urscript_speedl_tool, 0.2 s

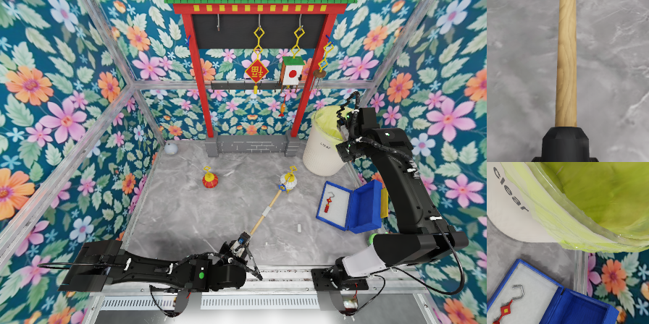R 415 477 435, 41 73 54, 85 -53 7, 31. L 5 716 156, 51 54 67, 79 3 -62, 24. Camera 799, 0 78 62, 100 0 0

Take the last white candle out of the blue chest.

speedl(in_tool([0.000, 0.000, 0.000, 0.00, 0.00, 0.00]), a=5) # right
rq_move(168) # right
speedl(in_tool([-0.023, -0.014, -0.016, -0.06, 0.03, -0.01]), a=5) # left
rq_move(255) # left
